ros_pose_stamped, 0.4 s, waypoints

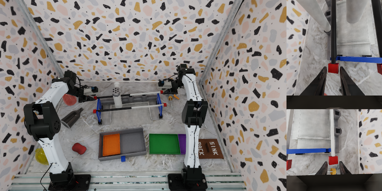R 519 -219 148, 19 58 -79, 95 10 30, 31. L 464 250 149, 30 -54 -79, -95 -10 -29, 31. Camera -128 -58 873, 64 -2 -77, -1 -100 1
right_pose: {position: {x: 0.5191, y: -0.2194, z: 0.1479}, orientation: {x: -0.600, y: -0.731, z: -0.302, w: 0.119}}
right_gripper: {position: 0.0309}
left_pose: {position: {x: 0.4638, y: 0.2499, z: 0.1489}, orientation: {x: 0.674, y: -0.663, z: 0.313, w: 0.092}}
left_gripper: {position: 0.0305}

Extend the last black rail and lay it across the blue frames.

right_pose: {position: {x: 0.5203, y: -0.2153, z: 0.1411}, orientation: {x: -0.601, y: -0.731, z: -0.298, w: 0.125}}
right_gripper: {position: 0.0298}
left_pose: {position: {x: 0.4644, y: 0.2496, z: 0.1441}, orientation: {x: 0.672, y: -0.664, z: 0.313, w: 0.095}}
left_gripper: {position: 0.0295}
